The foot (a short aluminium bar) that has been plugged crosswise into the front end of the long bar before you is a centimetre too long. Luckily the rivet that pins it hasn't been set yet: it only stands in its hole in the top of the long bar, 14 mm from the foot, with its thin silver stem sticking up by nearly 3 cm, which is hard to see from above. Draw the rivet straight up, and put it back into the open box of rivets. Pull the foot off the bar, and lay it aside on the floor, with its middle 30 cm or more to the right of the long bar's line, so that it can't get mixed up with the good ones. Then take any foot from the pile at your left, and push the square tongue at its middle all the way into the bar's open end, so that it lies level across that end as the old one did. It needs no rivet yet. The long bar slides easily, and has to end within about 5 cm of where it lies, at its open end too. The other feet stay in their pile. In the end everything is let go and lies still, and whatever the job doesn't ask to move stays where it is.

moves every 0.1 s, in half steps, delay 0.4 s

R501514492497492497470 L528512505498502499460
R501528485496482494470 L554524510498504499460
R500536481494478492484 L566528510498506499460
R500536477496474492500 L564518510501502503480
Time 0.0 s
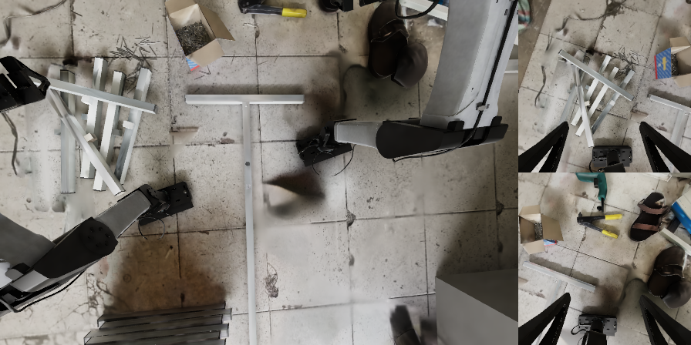C594 R558601348482588543594503534094 L394603293484589543594501534095

R498530476498470493500 L556512511505498504489
R496532475498468493500 L557516513505498504500
R496534475498468493500 L557520513503498503500
R496536475496466492500 L556518515503496503500
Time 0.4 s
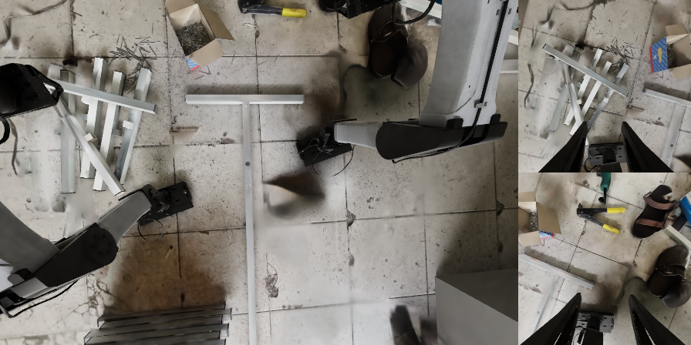C594 R558607346483591538591501541065 L404609294488591540596500528037

R496536475496466492500 L554518515504496501500
R496536475496466492500 L554518515504496501500
R496538475496466492500 L555520513
R495538473496466492500 L557518513504496501500
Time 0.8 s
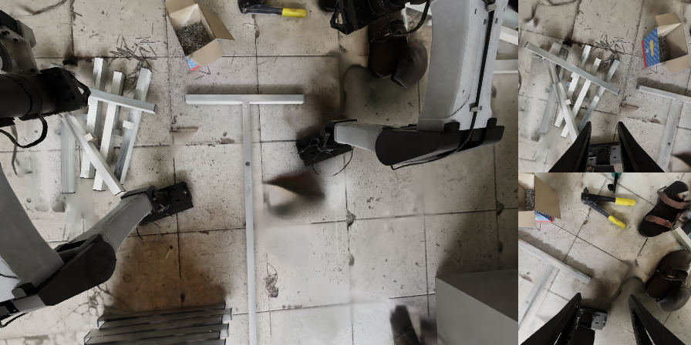C594 R558613342482593532585498553065 L415614296489591539597501524036

R495536473496466492500 L557520513504496501500
R495536473496466492500 L556518515504496501500
R495538473496466492500 L557524518503496503500
R495538471496466492500 L557528518501496503500
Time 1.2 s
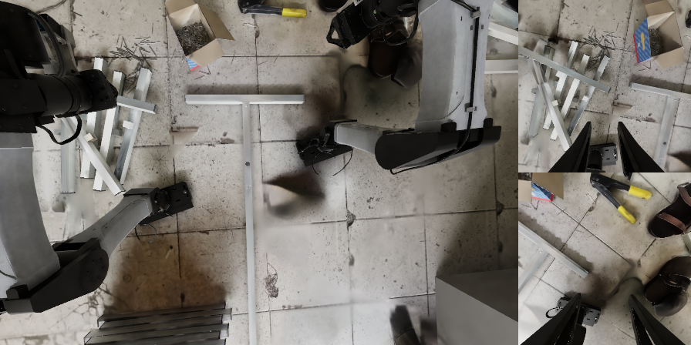C594 R559620339483595527576496565065 L426619298491592538598501521036

R495538471494466492500 L557530520501496503500
R497538471494466492500 L557528520501496503500
R497540471495466490500 L557526520502498501500
R498542470495466490500 L559528519
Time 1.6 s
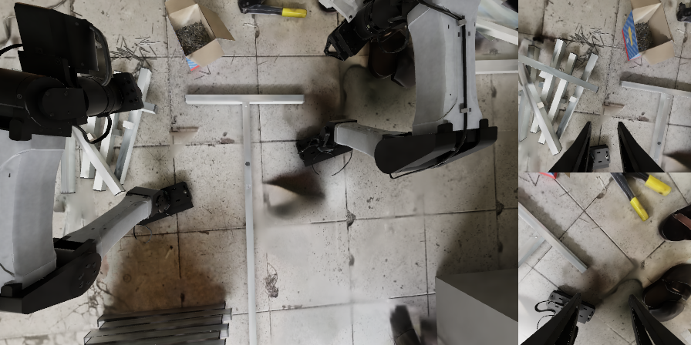C594 R559626336483596521566495575065 L438622299492592538599502517036

R500540470495466490500 L559530519499498502500
R502538471495466490500 L560530517
R502540471494466487500 L559528519499498502500
R500540470494466487500 L561524519502500501500
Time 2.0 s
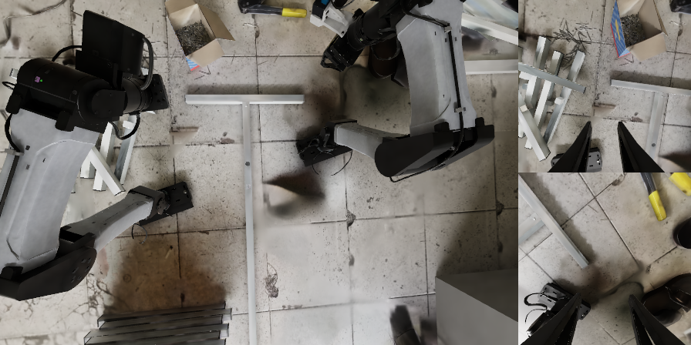C594 R558633332484598516554495584065 L448627301493593537599501515036

R500540468494466487500 L562522522
R502540469493468489500 L564520522504500499500
R504540470493468489500 L566516523504500499500
R504542470493468489500 L567514526506500500500
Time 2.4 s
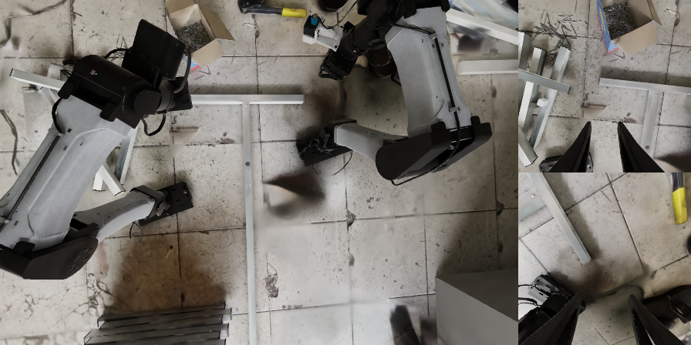C594 R558639329487599511540495591065 L459633303494594534599503512036

R504542470492466487500 L567512526506500500500
R505540468492466487500 L568514524504502499500
R504540470494466487500 L568516524
R506540470491470488500 L572520525504502499500
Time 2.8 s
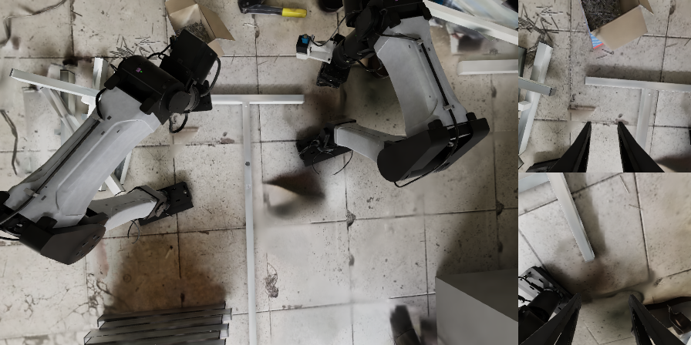C594 R558646326491599506527496596065 L469639304494594532600503509036

R506536470493470489500 L577524523504502499500
R505534472493472489500 L581528524502504501500
R505526474493476491500 L563518520
R505516480494484494500 L553526518
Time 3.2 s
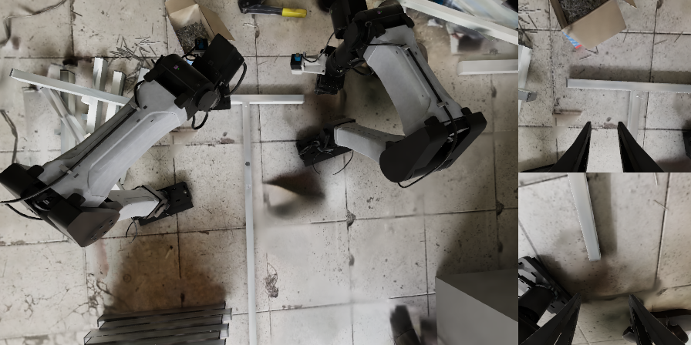C594 R558653322496600502511498599065 L480644307496595532600503506036

R505506485495490496500 L542530513
R505504485495494496500 L540534512504498501500
R506506483493496495500 L538532511
R506506483493496495500 L533522514
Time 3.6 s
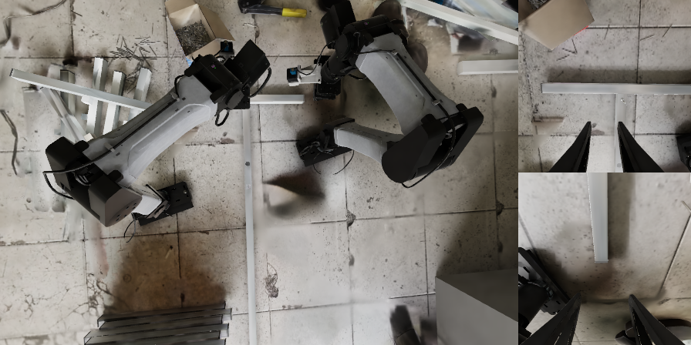C594 R558657320499600501501499600065 L491649309497595531600502503036

R506504483492496497500 L527514514506500500500
R505502485494498498500 L521506514506500500500
R504500489 L516506510
R503500492 L514510507
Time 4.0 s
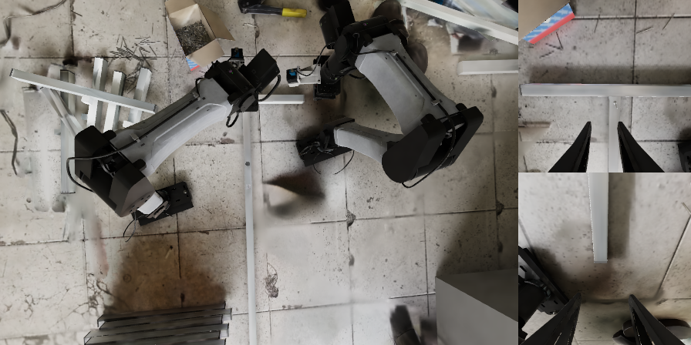C594 R558657320500600501499499600065 L496656309497595530600503502036

L513514506
L513516506
L511518506
L508514503
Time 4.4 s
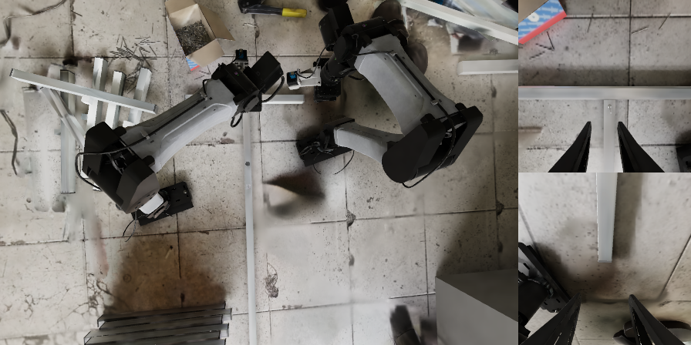C594 R558657319500600499498501600065 L499658310498595531600501502036

L504510501
L501504503
L499504502
L497506501
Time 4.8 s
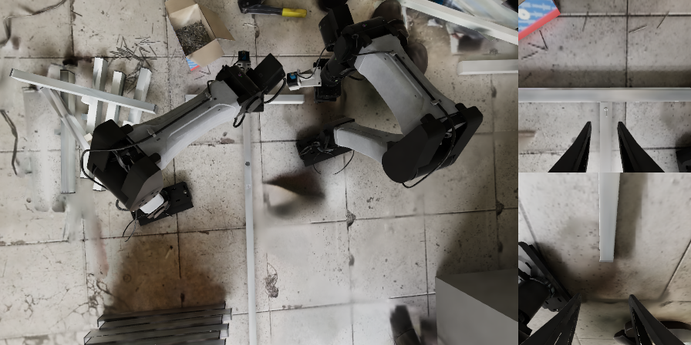C594 R558657318501600499498501600065 L500660310499595531600501502036

L497506501
L497504501
hold
hold
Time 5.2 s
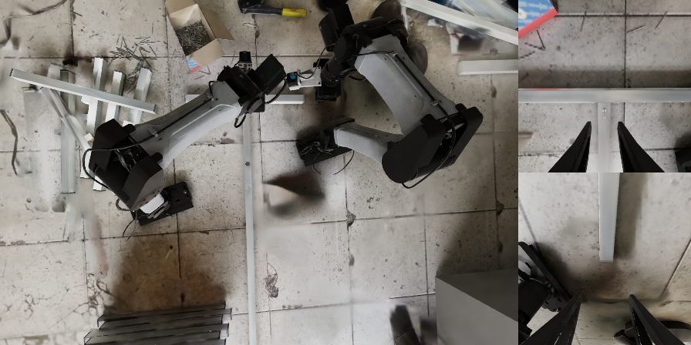C594 R558657318501600499498501600065 L501660311499595532600501502036

hold
hold
hold
hold
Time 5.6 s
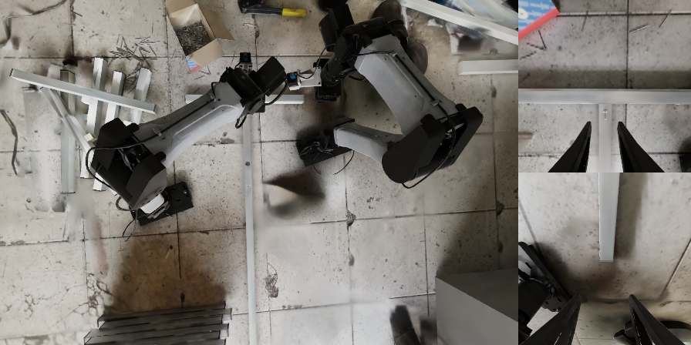C594 R558657318501600499498501600065 L500661311497595532600503502036

hold
hold
hold
L502510501
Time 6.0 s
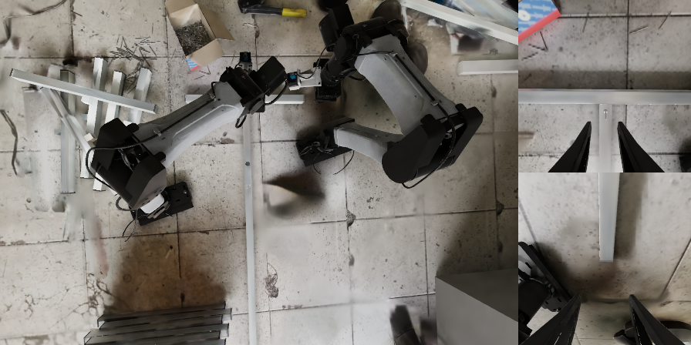C594 R558657318501600499498501600065 L500660311496594533600503502036

L502522501503500499500
L501530503
L499536502
L499536502503500499500
L499532502
L499528502
L499528502
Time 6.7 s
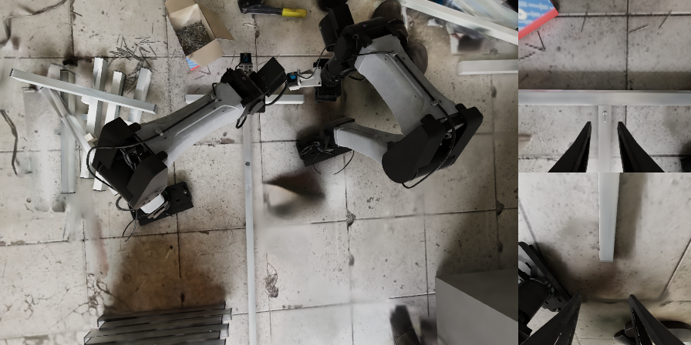C594 R558657318501600499498501600065 L501663311497594533600503502036

L497530501503500499500
L496528499
L496522499
L497514501
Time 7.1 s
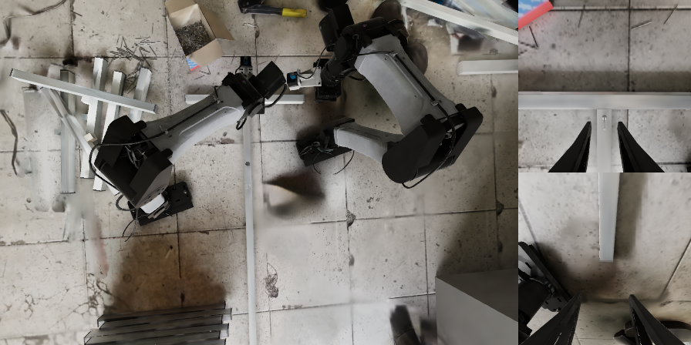C594 R558657318501600499498501600065 L501666312498594534600502502036

L496512499
L494512498
L492514497
L494510498
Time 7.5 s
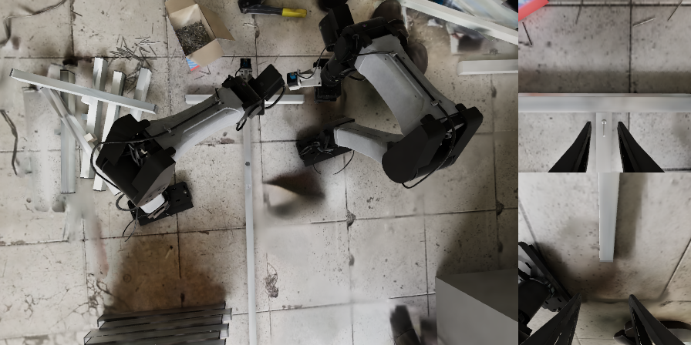C594 R558657318501600499498501600065 L501668312498594535600501502036

L498504499
hold
hold
hold
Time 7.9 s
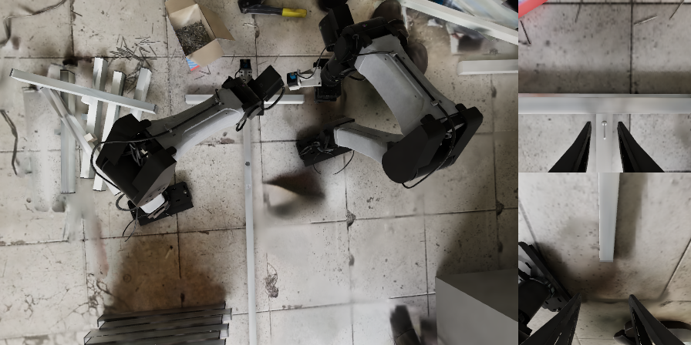C594 R558657318501600499498501600065 L501669311498594535600502502036

hold
L498502499500500500464
L498502499500500500464
L498500499500500500485
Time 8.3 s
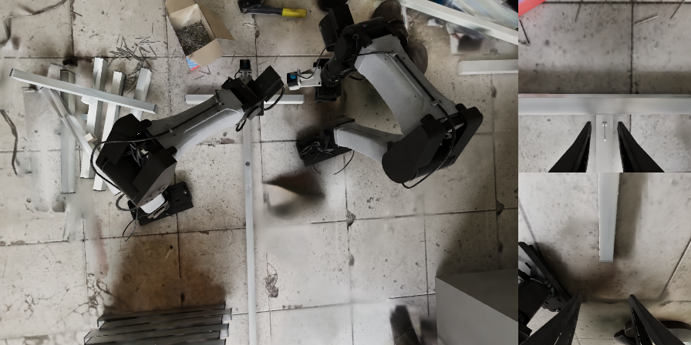C594 R558657318501600499498501600065 L501669311498594535600501503036

hold
hold
hold
L500488500
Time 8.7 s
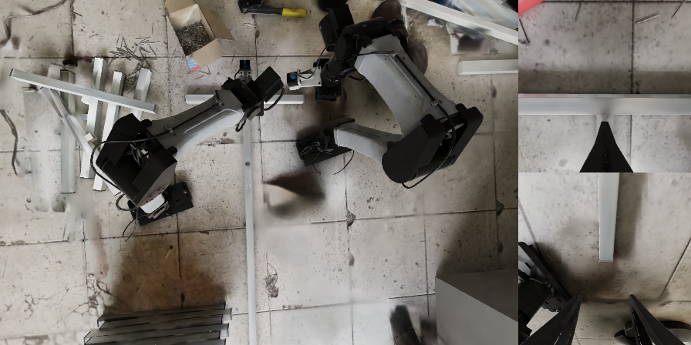C594 R558657318500600499498501600065 L501670311498594535600501503001

L498476499
L498460499
L500444500
L497418509
L492396518505502498500
L489396519506502496500
L474406533508506496500
L458422547510506497500
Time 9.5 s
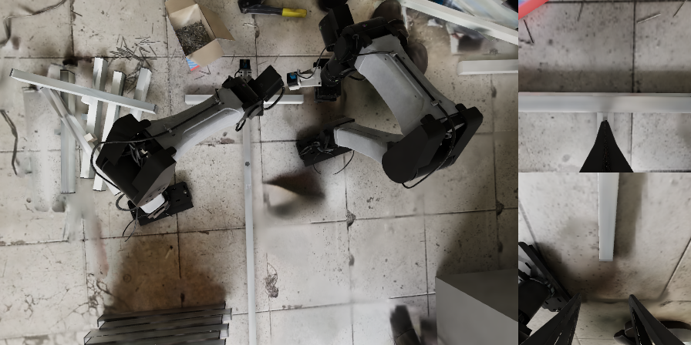C594 R558657318500600499498501600065 L500667311496594533600503503001

L447436562510510497500
L446440570512512496500
L453436575515516495500
L475438561514516490500
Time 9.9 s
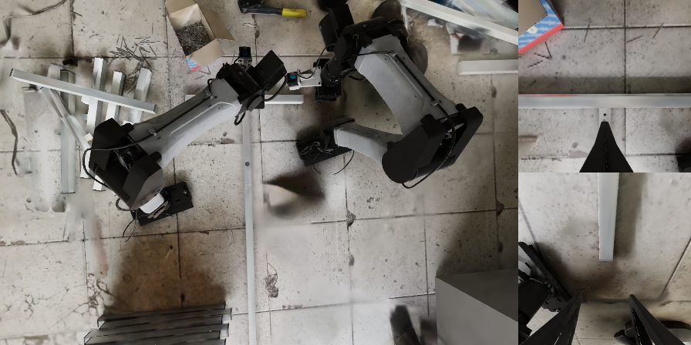C594 R558657318500600499498501600065 L498657315497593536600503501001

R490502499 L480436565517518489500
R481504500 L478436571517518489500
R475506500 L468434580519518488500
R481506500 L476438568517516487500
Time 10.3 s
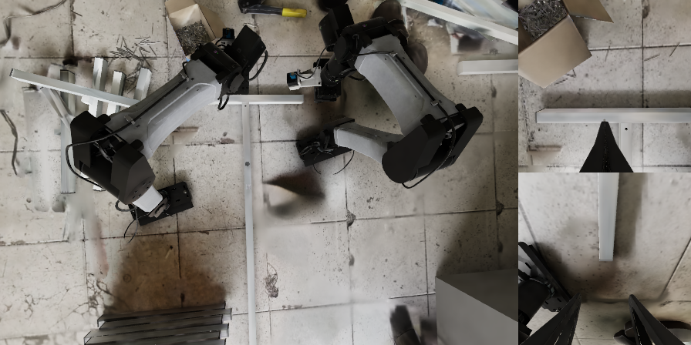C594 R558657318500600499498501600065 L487655325495593537600506499001

R460510499 L476446568517518489500
R437514499 L478450571518520489500
R418518499 L471450583518520489500
R437512505502508501500 L478458571517516489500
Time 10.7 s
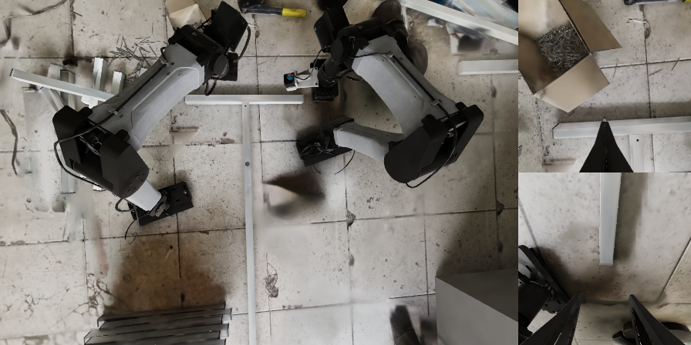C594 R555657318500600500496500600065 L480651334498591541600505495001

R432508512505512504500 L477468572516516491500
R424508512505512504500 L476480574515518493500
R408512508503508503500 L470482585515520493500
R429510509503508503500 L477480572515516493500
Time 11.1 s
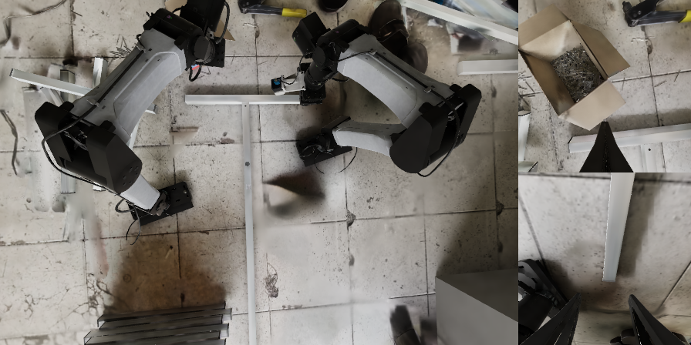C594 R545660316502600497492503600065 L472647343502589545599503490001

R429510509503510503500 L478474571515516493500
R423510509503510503500 L483472568515516493500
R407514506503508503500 L480470576518518491500
R428512507503508503500 L483474562515514493500
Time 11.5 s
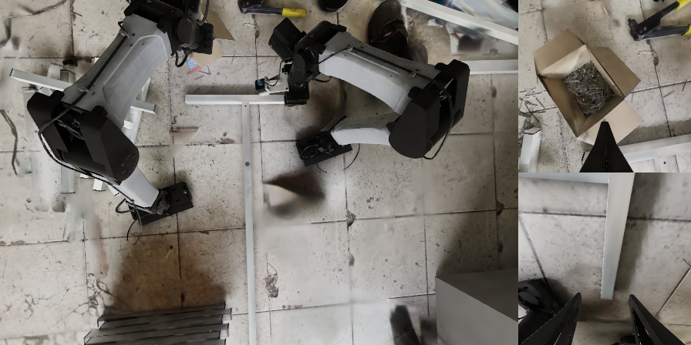C594 R534662317502600498493502600065 L465649352504588548599504485001

R437512505502508505500 L492478542513512492500
R440514507503508503500 L509476529511510493500
R439524504501506503500 L517474523512508491500
R446530504 L516474520509508493500
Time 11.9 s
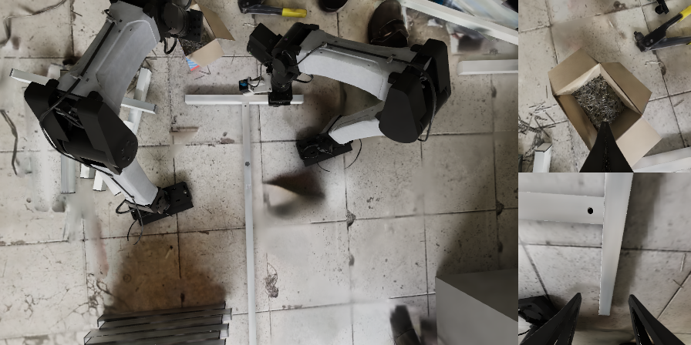C594 R523664317501600499494501600065 L460648360506586550598504481001

R465524505 L516474520509506493500
R471524505 L516476520509506493500
R475522506 L513480517508504494500
R475526504 L509488512506504496500
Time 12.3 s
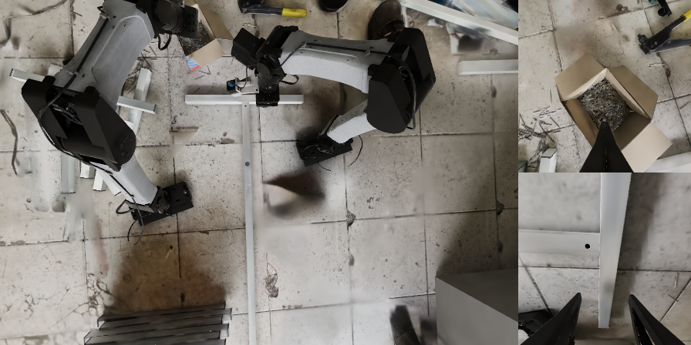C594 R515668317501600499495501600065 L459648361507586551598504480001

R480526502 L504496506
R483526500 L501498503
R487524500
R490526499
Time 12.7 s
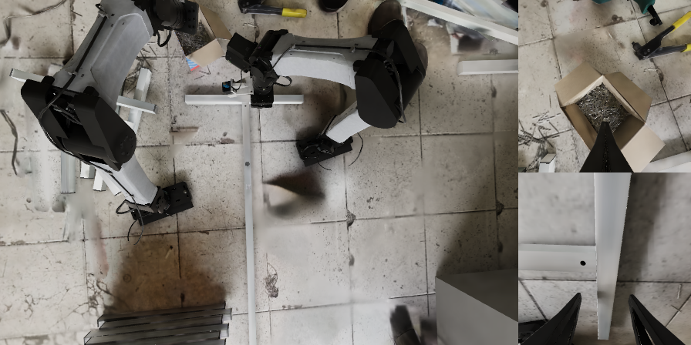C594 R513671317500600500497500600065 L461645363511584554597502477001

R492528497
R496526494
R500522494
R503516492
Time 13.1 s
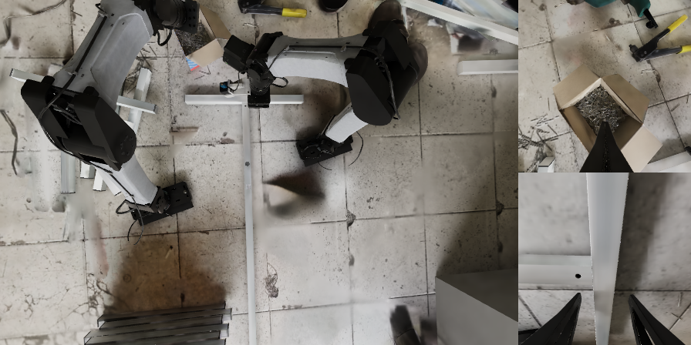C594 R510673318499600501497499600065 L462645363512583554597501476001

R503514492
R505514493
R505514493
R505512493
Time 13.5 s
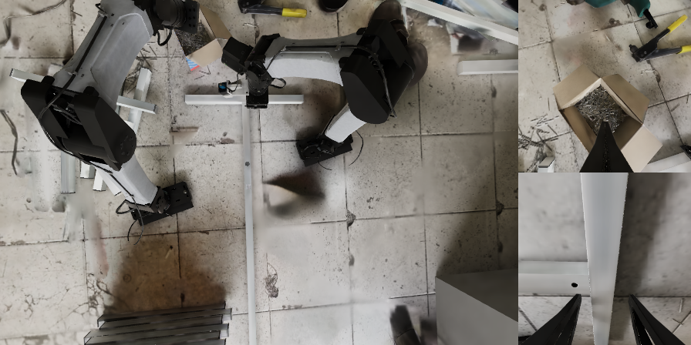C594 R509674318498600501497499600065 L462645363512583554597501476001

R501508496
R501504498
hold
hold
hold
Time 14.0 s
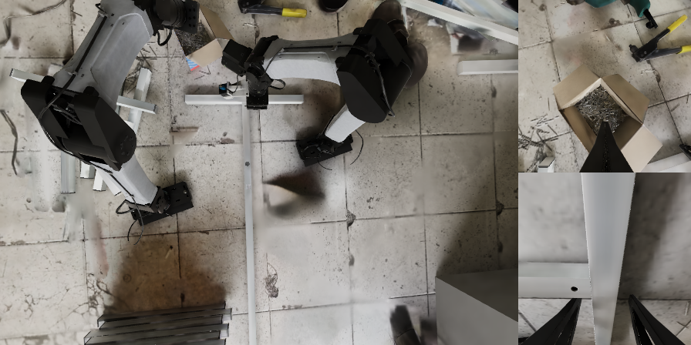C594 R510676317500600500497500600065 L462645363512583554597501476001

R500500500500500500460 L499512502
R500500500500500500460 L501522504497500501500
R500500500500500500460 L501542509493500502500
R500500500500500500473 L500562511490500503500
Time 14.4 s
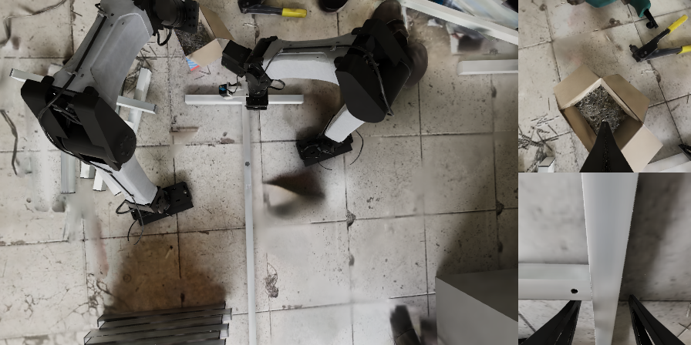C594 R510676317500600500498500600065 L461645363512583554597501477001

R500500500500500500476 L502564511490500503500
R500500500500500500476 L502554511493500502500
R500500500500500500476 L502534511
L501522509
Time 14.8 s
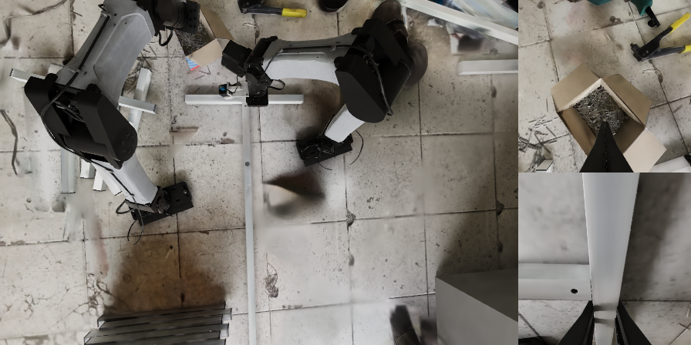C594 R510676317500600500498500600024 L462650364511585552597501477001

R499500508 L502516507
R500500517 L501518504
R498498529 L499522497
R498498537 L498522493
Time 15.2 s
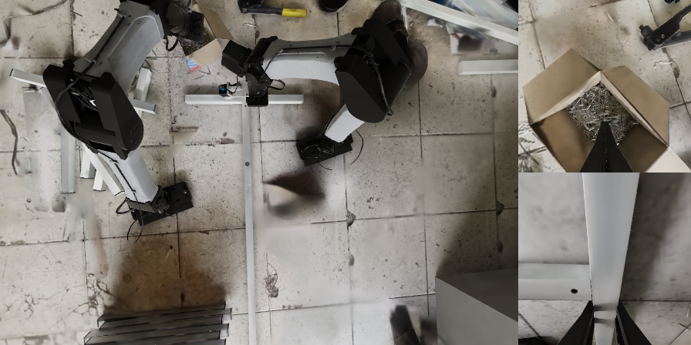C594 R510676317500600500498500600024 L462659365511587549597501477001

R498498535 L498522493
R500498532 L498520493496500501520
R498498529 L499520491496500501520
R498498531 L497520490496500501514
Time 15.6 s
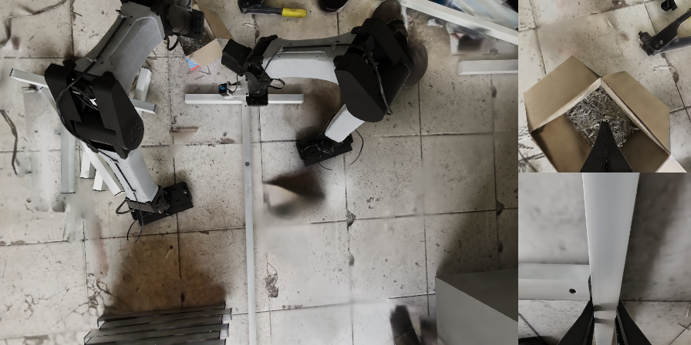C594 R510676319500600499499501600024 L462658367511585551597501477001

R498498531 L499516491
R498498531 L499510496
R498498531
R498498531
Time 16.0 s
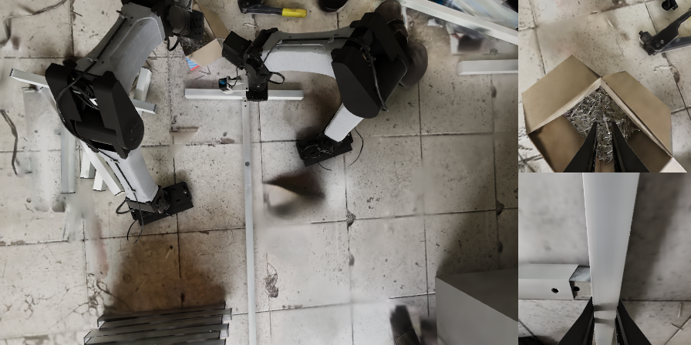C594 R510676322499600499499501600024 L462660366511585551597501477020

R498498525
R500498519
R499498516
R499498515
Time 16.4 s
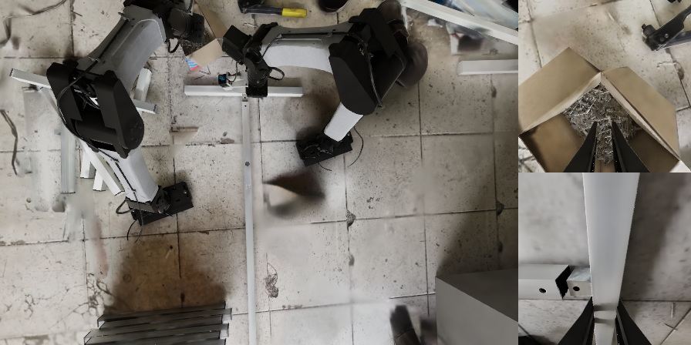C594 R510676325499600499499501600024 L462661366511586550597501477020

R499498515
R499498515
R500498513
R499498510
R500498506
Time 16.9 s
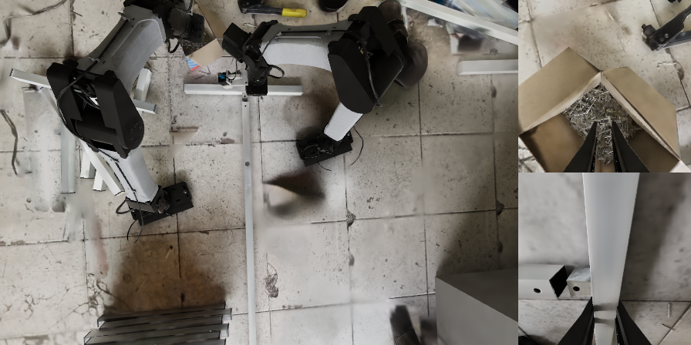C594 R509676326499600499499501600024 L462661366511586550597501477020

R499498504
hold
hold
R514478503 L499472491
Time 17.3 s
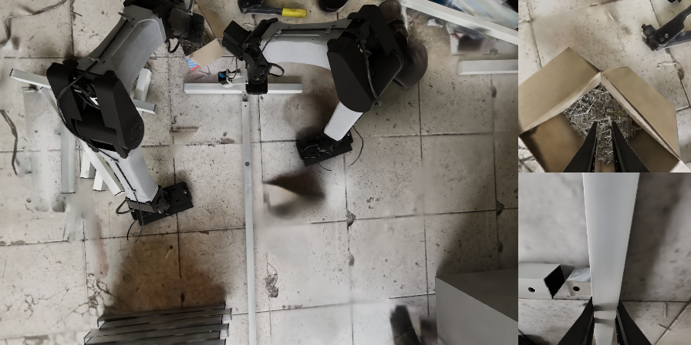C594 R509676327499600499497501600024 L462661366511586550597501477020

R529460502 L495442483
R546450501 L486418472497504501500
R556444496502502501490 L476390466499508502500
R554454491500502500490 L474376472504508501500
R567470485498504499490 L459384471505516504533
